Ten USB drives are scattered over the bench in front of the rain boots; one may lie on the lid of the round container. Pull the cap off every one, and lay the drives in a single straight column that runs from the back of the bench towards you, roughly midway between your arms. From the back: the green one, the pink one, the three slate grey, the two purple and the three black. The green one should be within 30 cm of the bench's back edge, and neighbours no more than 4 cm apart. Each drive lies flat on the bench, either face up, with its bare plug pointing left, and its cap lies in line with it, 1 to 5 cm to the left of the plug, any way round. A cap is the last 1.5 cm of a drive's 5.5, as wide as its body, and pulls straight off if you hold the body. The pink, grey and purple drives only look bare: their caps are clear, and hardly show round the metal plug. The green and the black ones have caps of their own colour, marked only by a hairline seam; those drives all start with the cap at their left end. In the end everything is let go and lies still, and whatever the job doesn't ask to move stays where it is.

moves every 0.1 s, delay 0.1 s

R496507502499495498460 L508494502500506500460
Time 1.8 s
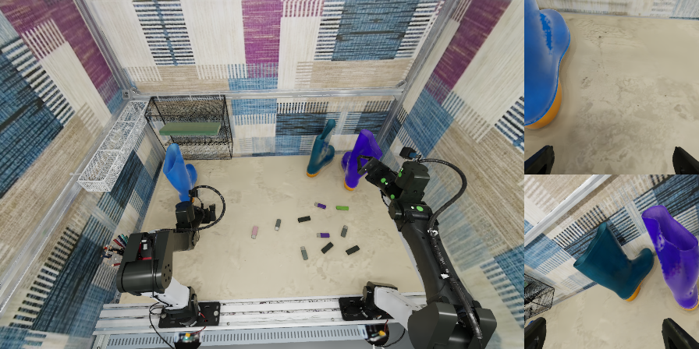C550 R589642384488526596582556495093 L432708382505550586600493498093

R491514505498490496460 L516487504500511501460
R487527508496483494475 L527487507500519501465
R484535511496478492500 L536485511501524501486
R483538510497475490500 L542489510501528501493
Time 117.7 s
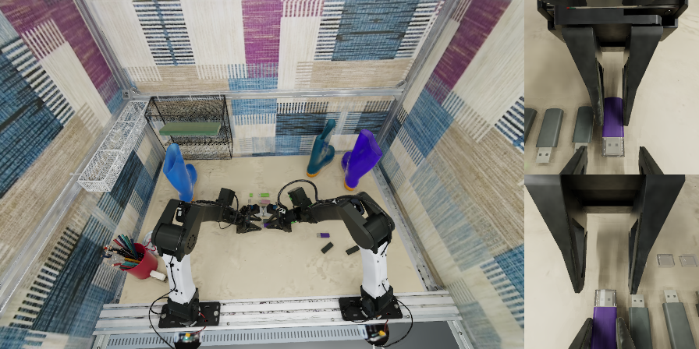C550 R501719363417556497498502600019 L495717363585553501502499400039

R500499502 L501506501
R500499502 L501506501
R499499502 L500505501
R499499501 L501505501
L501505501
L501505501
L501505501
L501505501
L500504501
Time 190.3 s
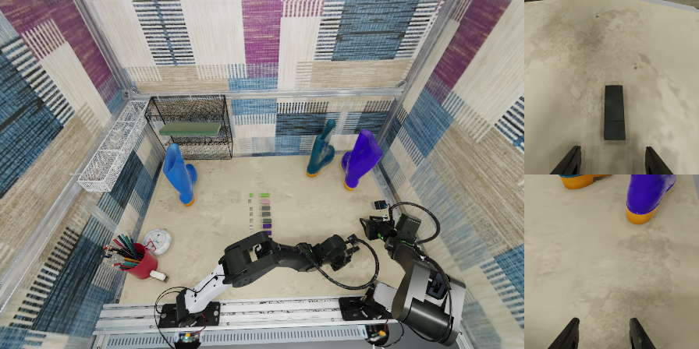C550 R602705363483556581598501520040 L580721334574559531539499408049

L515507503503498496500
L513505503503498496500
L510507502503498496500
L506508500502498498500
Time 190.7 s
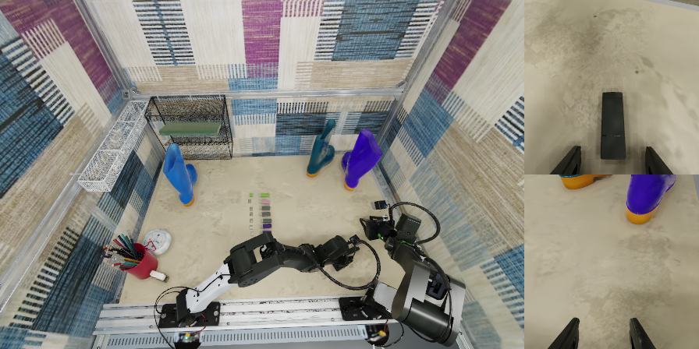C550 R602705363483556581598501520040 L583723335575557532539499408049

L503509499
L501509498501498500460
L501509498501498501460
L501510498501499501477
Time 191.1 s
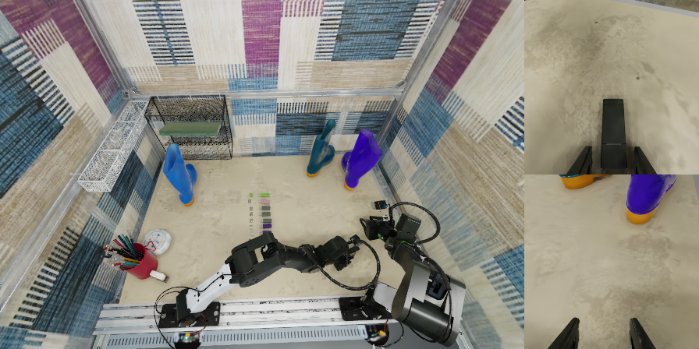C550 R602705363483556581598501520040 L584723335577555533540500408025

L501510497500499501492
L501509497500499501492
L500509497500499501492
L500494497
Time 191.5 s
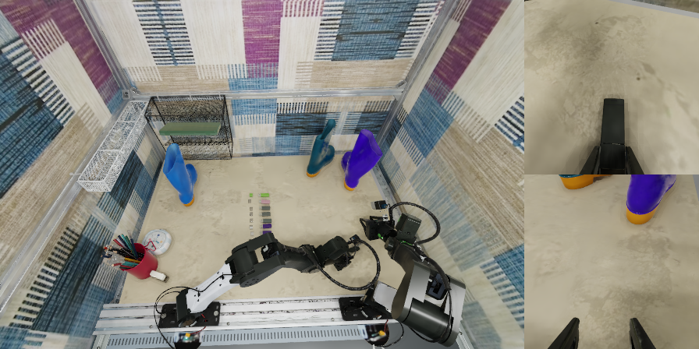C550 R602705363483556581598501520040 L584723335577555533540500408018

L500480497
L500465497
L500465497
R492501498501496500500 L492457503501501499490
R483503495501491500500 L485450510502502496490
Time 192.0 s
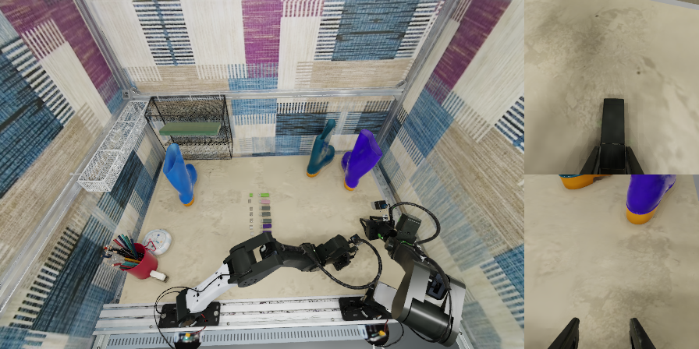C550 R602705363483556581598501520040 L582722335574560532540500408018

R478504493500489500500 L481449513503503495490
R467507489500485500500 L472458519503504495490
R457511485499482501500 L467469522503504496490
R450515481498480502500 L462479521503505496490
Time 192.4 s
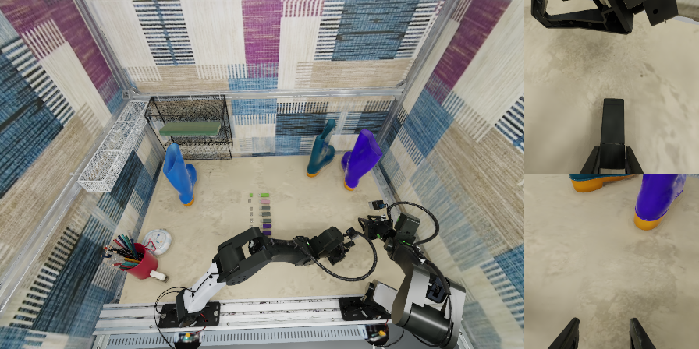C550 R598704363478555581596499527040 L575714338574560529538498407018

R462515483497485502500 L477478514504505495490
R462515482497484502500 L480473511505506493490
R460515481497483502500 L479468511506507491490
R452516479497481502500 L471468511506507491490
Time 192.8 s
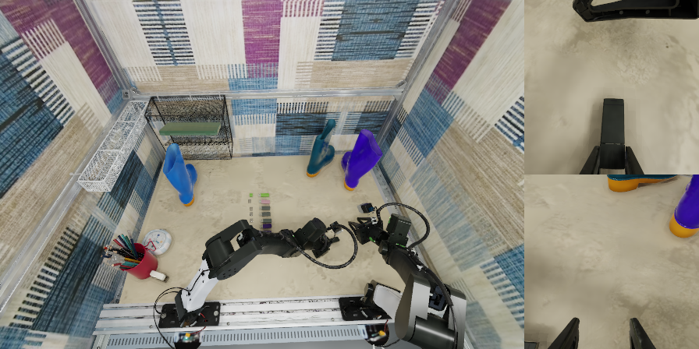C550 R587705360467555577591498541040 L563717342573563526535497406018

R450515477497480502500 L467468514507507491490
R450512477497480502500 L466469515507507491490
R454510477497481502500 L468470510507508492490
R454510477497481502500 L467472506507508492490
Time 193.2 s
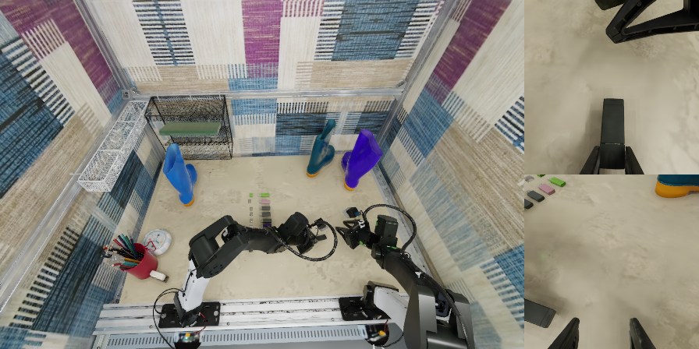C550 R571706355450554568580498560040 L547715346575563521531496405018

R454511476497481501500 L466473503507509492490
R456512476496482501500 L467475502507508492490
R458511478497483501500 L467475501507508493490
R459510480497484500500 L467476499507509493490
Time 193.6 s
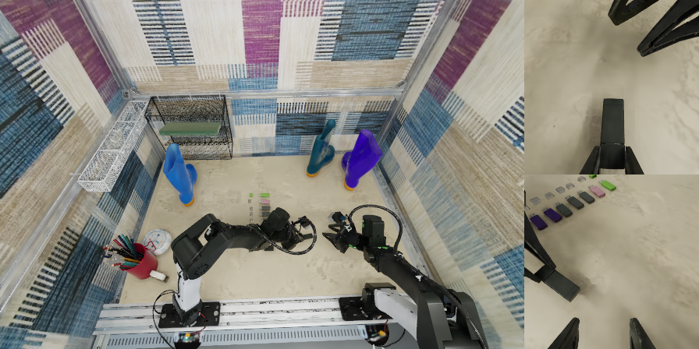C550 R558706350438554557567499574040 L535714347577562518527495404018

R461510481497485500500 L468477497507509493490
R461510482497485500500 L466480494506509494490
R461507485498485500500 L465483491506509495490
R462504487499486500500 L466484489505509496490
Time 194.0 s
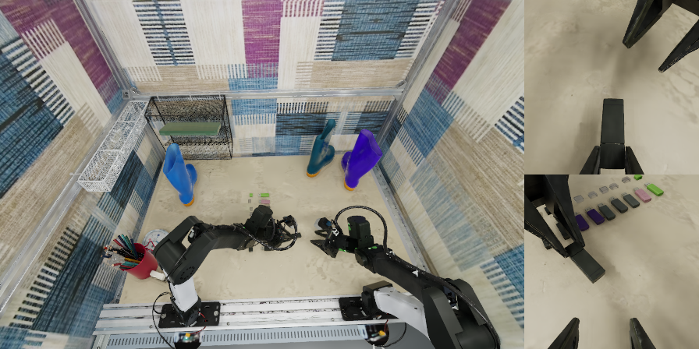C550 R545709344429556543552501586040 L523712346579559515522495403018

R460499490501485501500 L466486487505509496490
R458497491502485501500 L465488484505510496490
R460498490501485501500 L466490482504509497490
R459501489501485501500 L468493480504509497490
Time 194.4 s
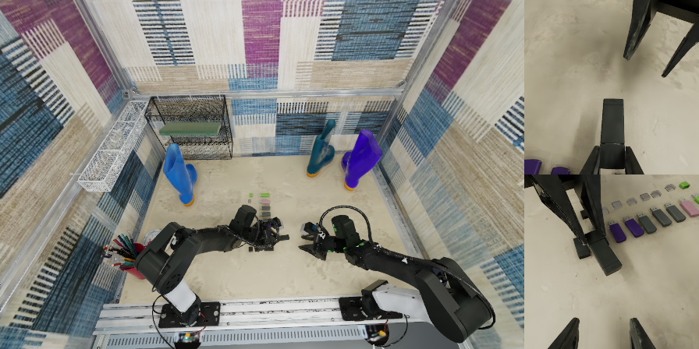C550 R532709339423557528535502593040 L510710344581558512518496402018

R459503489501485501500 L471495478504510497490
R456505488501484501500 L471499476503510498490
R469503492501489501500 L481498482503508498490
R472507493502490502500 L488502483503508498490
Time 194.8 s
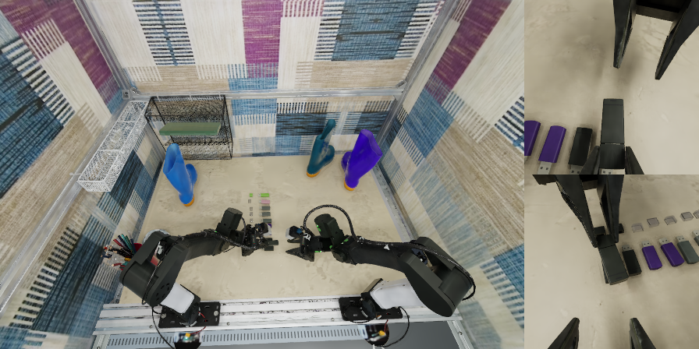C550 R518710335419557514518502598040 L499711338582557508512496401018

R474511493501489501500 L492505483504508497490
R472516491501488501500 L491507484503507497490
R474513491501488501500 L492506487503506497490
R479508491502489502500 L496501492504505497490
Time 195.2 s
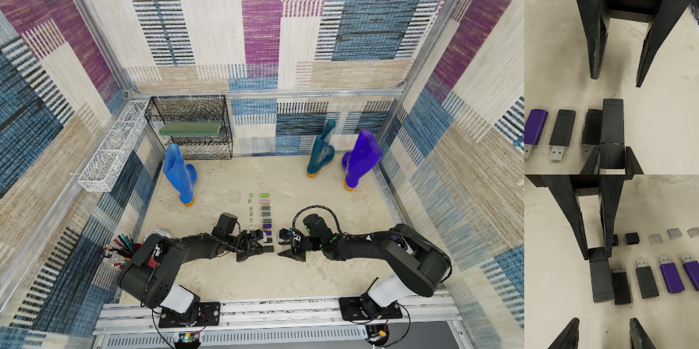C550 R511714334419558508511502599040 L496714334582557504508495400018

R483507491501490503500 L500502494504505497490
R487508491501492503500 L502504496504504497490
R489510490500493502500 L503505497504503497490
R490510490500493501500 L503504497504503497490
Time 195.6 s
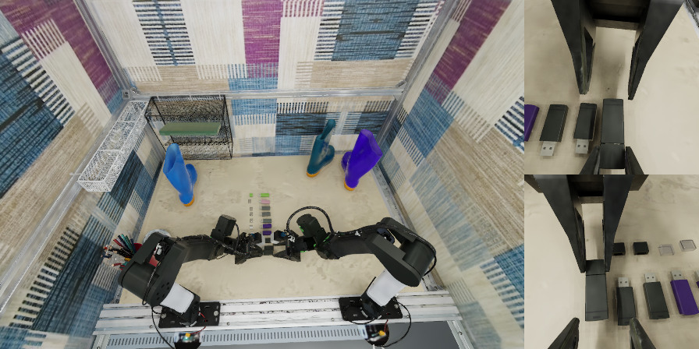C550 R507716334418557504506501600040 L495716332582557502506495400018

R490509491500493501500 L504502498504503497490
R490508492500493502500 L505501499504503497490
R491509492500494502500 L505501498504503497490
R493508491499494501500 L504500498503503497490
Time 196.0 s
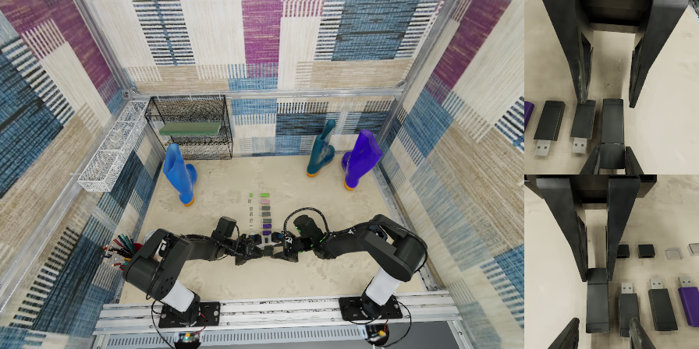C550 R505718334418557502503501600040 L495719332582557502506496400018

R495505491499495501500 L504498497503503497490
R496503492500495501500 L504497497503503497490
R497504491499496501500 L504496497503503497490
R498504490499496501500 L503496497503503497490
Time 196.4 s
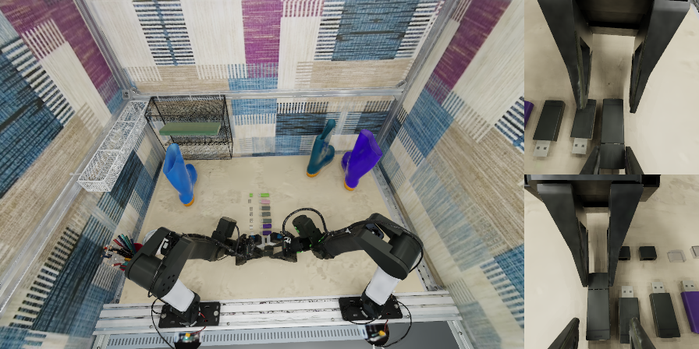C550 R504719334417556501502500600040 L496719332582557503506497400018

R498504491499496501500 L503497496502503498490
R498505490499496501500 L503497496502503498490
R498505490499496500500 L503497496502502498490
R499506490498496500500 L503497496502503498490
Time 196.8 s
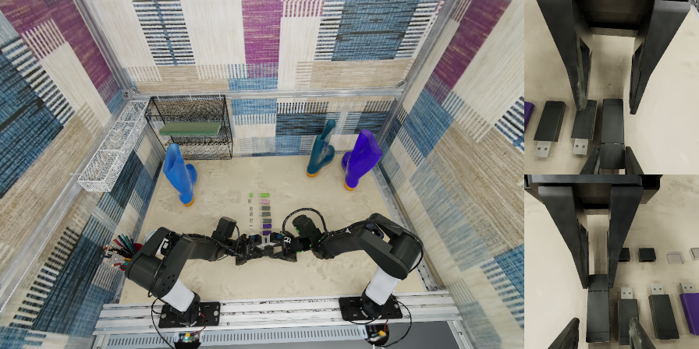C550 R504718334417556502502500600040 L496719332582557503505497400018

R499506490498496500500 L503497496502503498490
R499506490498496500500 L503497496502502498490
R499506490498496500500 L503497496502502498490
R499506490498496500500 L503497496502503498490
R499506491498496500500 L503496497502503498490
R500506492499497500500 L503496497502502498490
R500504494 L503496497502502498490
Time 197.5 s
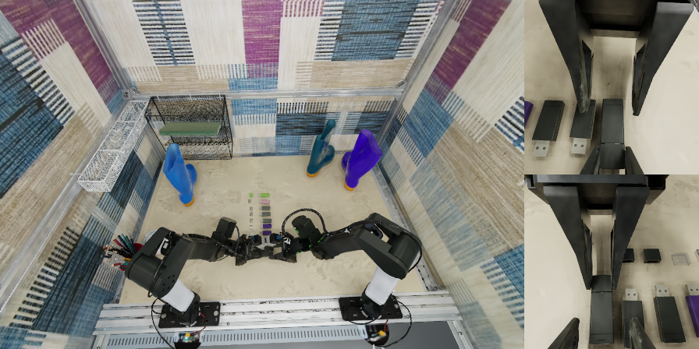C550 R503719333417556500500501600040 L496719332582557503505497400018

R500502495 L503496497502502498490
R501503495 L503496497502502498490
R501503495 L503496497502503498490
R501503496 L503496498502502498490
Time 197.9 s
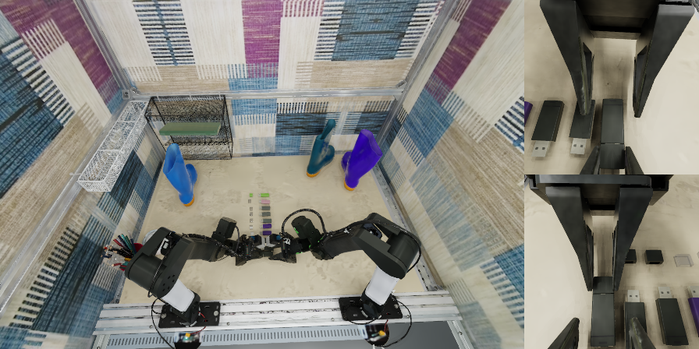C550 R503719333417556500500500600040 L496719332582557502505497400018

R501503496 L503496499502502498490
R502504496 L503496499502502498490
R502503496 L502497499502502498490
R502504496 L502497499502502498490
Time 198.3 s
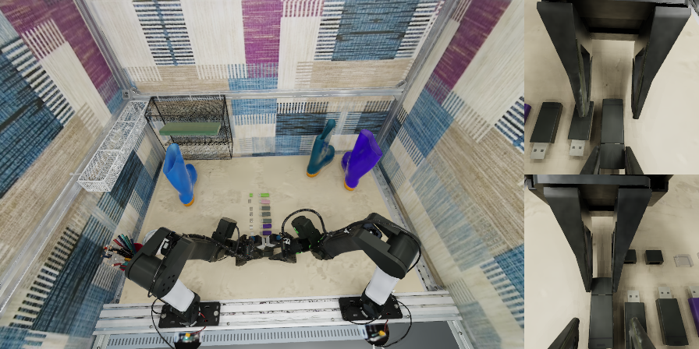C550 R503719333417556500500500600040 L496719332583556502505497400018

R502504496 L502497499
R502504496 L502497499
R502504496 L501498499
R502504496 L501498499
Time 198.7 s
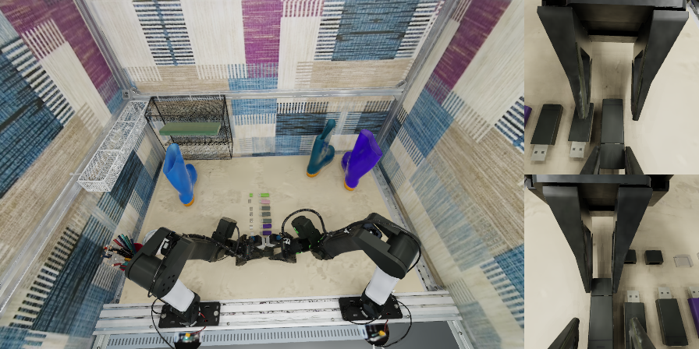C550 R503719333417556500500500600040 L496719332583556502504498400018

R502504496 L501498499
R502504496 L501499499
R502503496
R501502497
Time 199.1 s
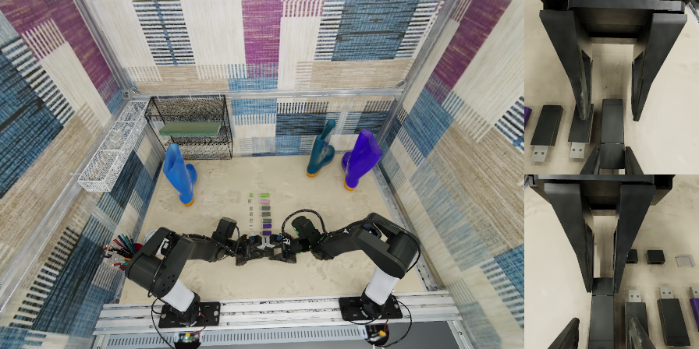C550 R503719332417555499499500600040 L496719332583555502504498400018

R501501498
hold
hold
hold
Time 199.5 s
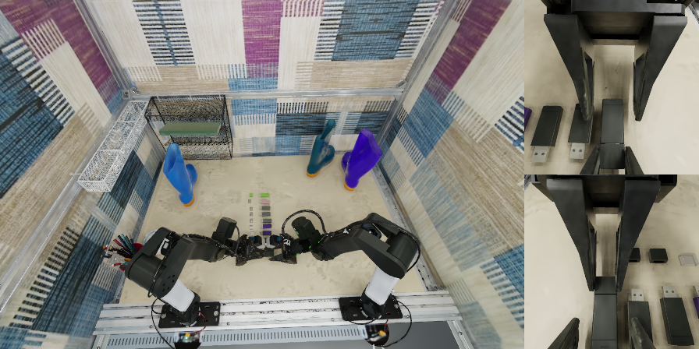C550 R503720332417556499499501600040 L496719332584555502503498400018

hold
hold
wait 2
R500500500500500500469
R500500500500500500469
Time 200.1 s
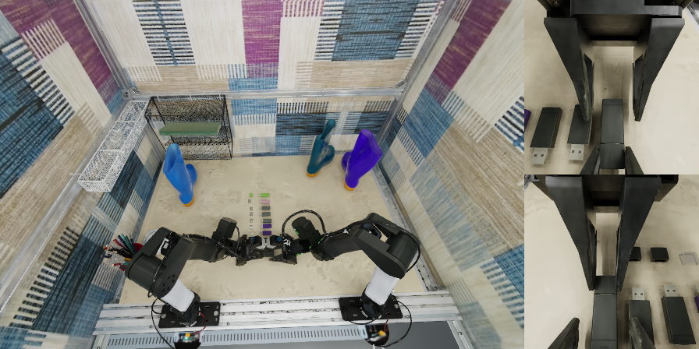C550 R503720332417556498499501600026 L496719332584555502503499400018

R500500500500500500483
R500500500500500500491
R500500500500500500492
R500500500500500500492
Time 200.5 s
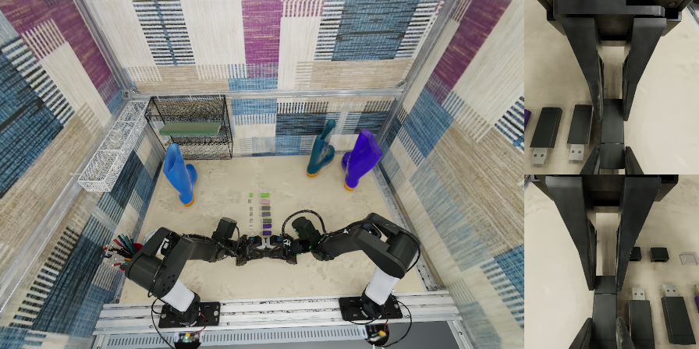C550 R503720332417556498499501600018 L496719332584555502503499400018

L496500500
L492500500
R500501500 L487501499
R500502501 L482502499
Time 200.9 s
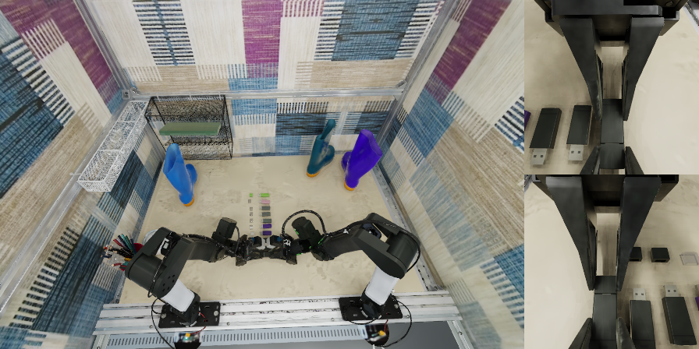C550 R503720331417555498498501600019 L496718331584554501501500400018

R500504501 L478505499
R501506501 L478507498498498502490
R501505501 L483506498
R500504501 L486505497
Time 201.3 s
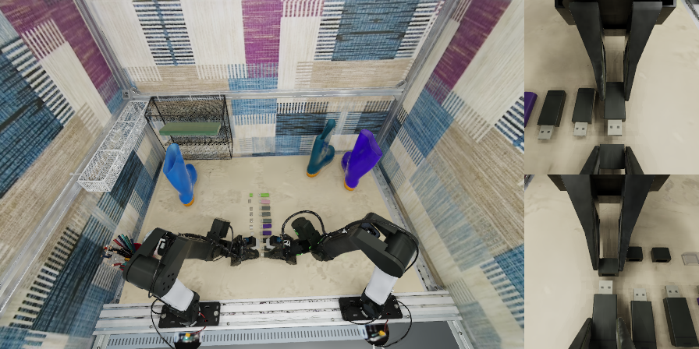C550 R503720331417556498498501600019 L491720332584554502503500400018

R500503501 L488504498
R500504501 L488504498
R500504501 L489505497
R500504501 L489506496
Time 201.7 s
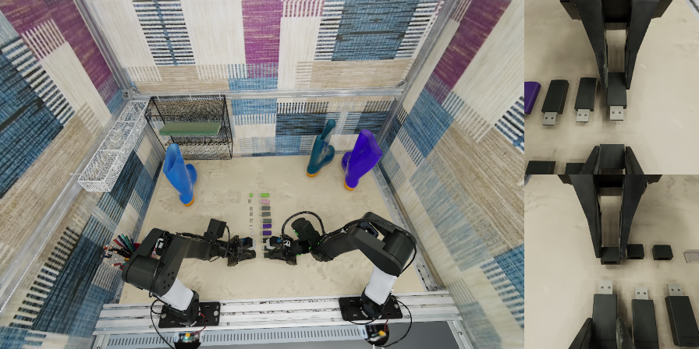C550 R503722331417556498498501600019 L488720332584554503503501400018

R499503502 L489507495497500501490
R499502502 L492506495496500501490
R500501501 L494505495496500501490
R500501501 L496504496496500500490
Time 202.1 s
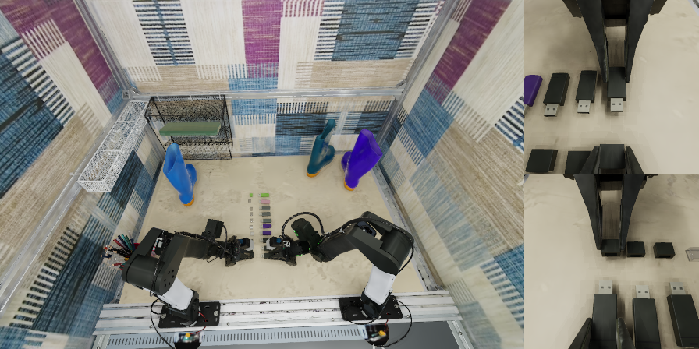C550 R503722331417556498498501600019 L486721332584554503502502400018

R500500501 L496504497496499500490
R500500501 L496504497496499500490
R500501501 L496503498496499501490
R500501501 L496503498497499501490
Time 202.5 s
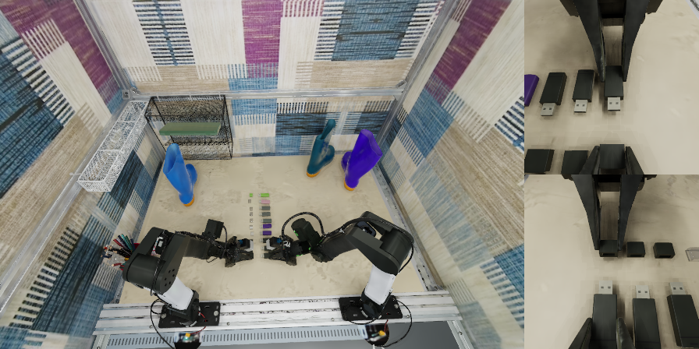C550 R503722331417556498498501600019 L486721331584554502501502400018

R500501501 L496503498496498501490
L496502499497498501490
L496502499496498501490
L496502499496498501490
L496503499496498501490
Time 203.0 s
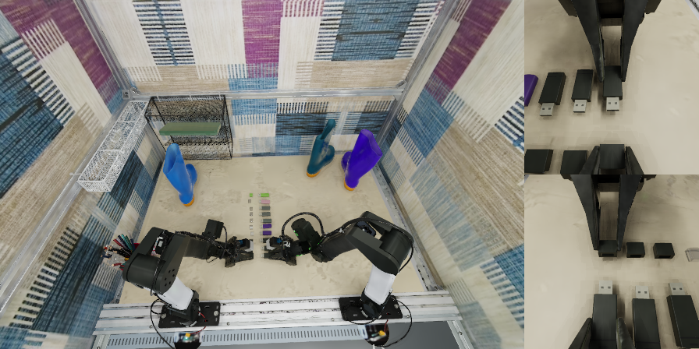C550 R503722331417556498498501600019 L486721331584554502501502400018

L496502499497498501490
L496502499497498501490
L496502499497498501490
L496502499497498501490
L496502499497498501490
L497502499497498501490
L498502499
hold
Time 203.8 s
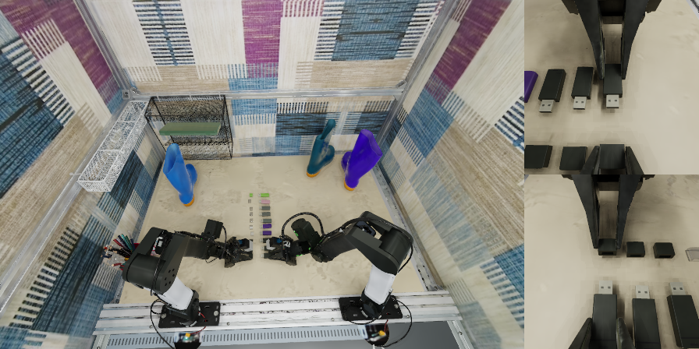C550 R503722331417556498498501600019 L485722331584555502502500400018

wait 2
R500502501 L499504500
R500505501 L499507500
R500505501500500500514 L499507500499500500514
R500502501500500500512 L499505501499500500512
R500501500500500500508 L500501503501500500509
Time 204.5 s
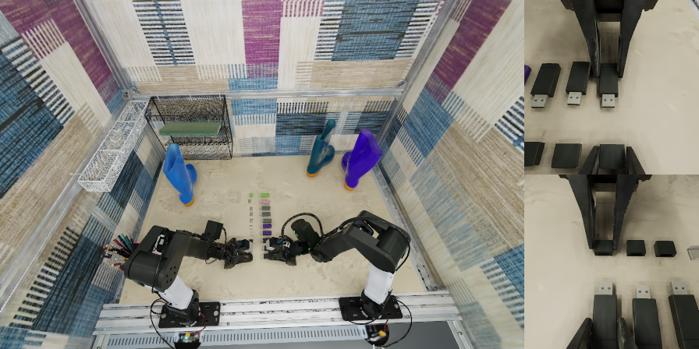C550 R503723331417555498498501600025 L485723330584555501502498400024

L500501503
L500501503
L500501503
R501494500 L500494503
R501487500 L500487503
R501469500 L500469503
R500452501 L501454505
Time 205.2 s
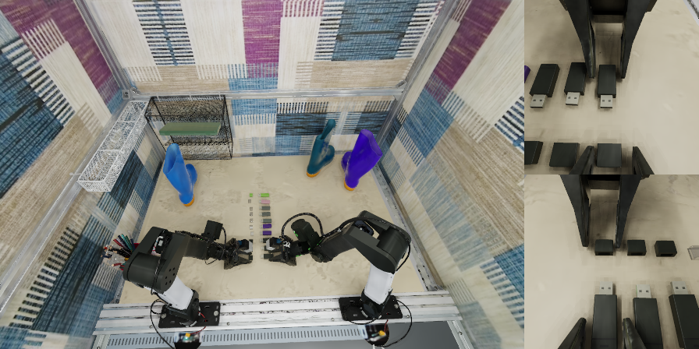C550 R504722331418556497498502600030 L485720330584555501502498400029

R513453503 L486459504
R525465504 L472474499
R532485500 L468491493495500501500
R532493495496498497500 L473492487495503500500
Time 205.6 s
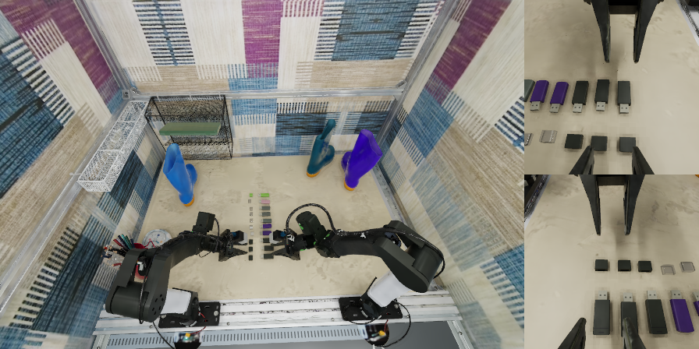C550 R507709333416554501500498600030 L480710334583555507507502400029

R527492490496496498500 L480487488498506499500
R522487489498496500500 L483484492499506499500
R519486490499496501500 L487486492500505498500
R516488491498496501500 L490489491499505498500
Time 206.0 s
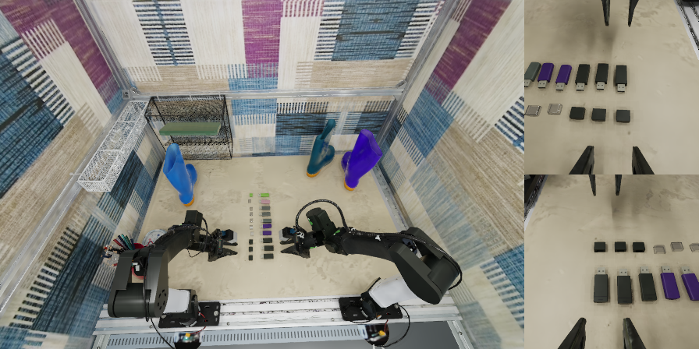C550 R516707334417556501501500600030 L471707333583556505506501400029

R513490492498496501500 L492490491499504498500
R511491492498497501500 L494490495499503498500
R510487493499497501500 L493488497500503498500
R511484494500497502500 L492486497500503498500
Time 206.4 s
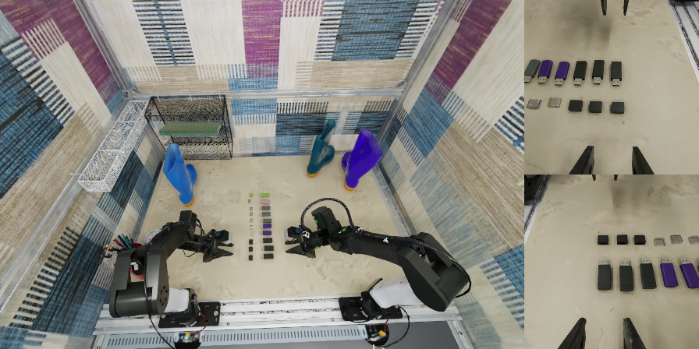C550 R519706333418557499500501600030 L468705331583556504505500400029

R508485495500497502500 L495488498499502498500
R504487496500497502500 L499492497499502498500
R500489496500497502500 L501495496498502498500
R499489498500497503500 L501495497
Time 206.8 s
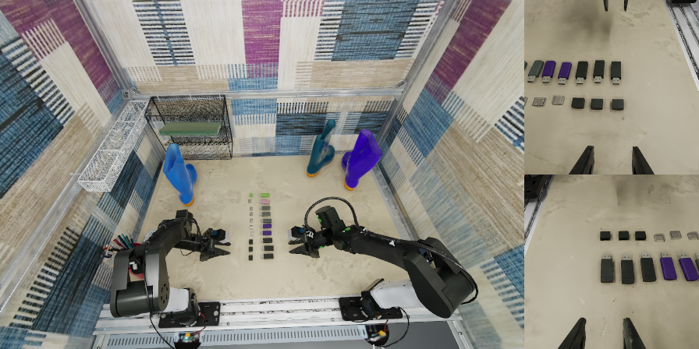C550 R522705332418558499500502600030 L466703331583556503504500400029

R498488499501498503500 L501496498
R497487499501498503500 L501495499
R497488500501498503500 L501496500
R498488500501498503500 L501496500
